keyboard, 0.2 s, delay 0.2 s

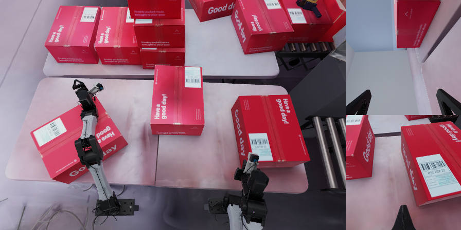R 343 961 203, 15 55 82, 98 1 -18, 0. L -553 1045 676, -54 14 83, 9 99 -11, 94. Camera 1248, 1 91 42, 100 -1 0

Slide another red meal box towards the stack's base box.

L> d5 f1 s3
